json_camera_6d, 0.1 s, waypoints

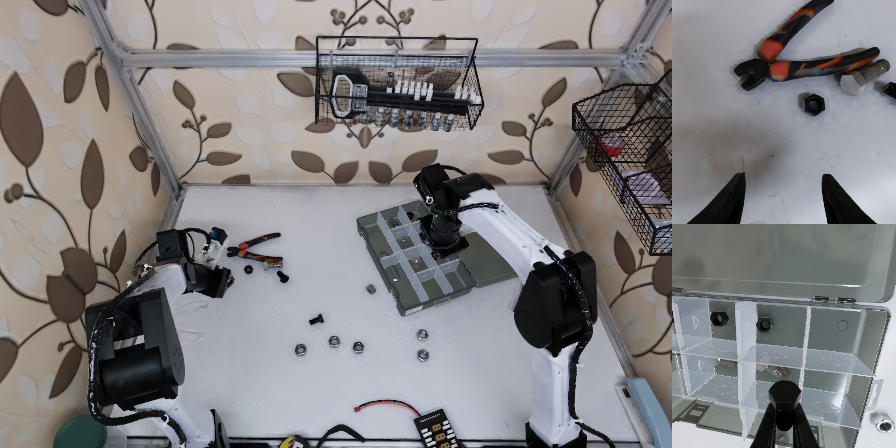R 240 57 928, 11 45 89, 39 80 -46, 11. L -282 129 964, 21 13 97, 93 27 -23, 54. Camera 881, -1 -63 -78
{"right": {"position": [0.240, 0.057, 0.928], "rotation": [0.916, -0.392, 0.088, 0.387, 0.801, -0.456], "gripper": 0.011}, "left": {"position": [-0.282, 0.129, 0.964], "rotation": [0.293, -0.954, 0.062, 0.934, 0.272, -0.233], "gripper": 0.054}}

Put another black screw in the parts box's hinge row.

{"right": {"position": [0.235, 0.030, 0.940], "rotation": [0.908, -0.401, 0.121, 0.409, 0.791, -0.455], "gripper": 0.000}, "left": {"position": [-0.282, 0.130, 0.965], "rotation": [0.289, -0.955, 0.061, 0.934, 0.267, -0.237], "gripper": 0.054}}
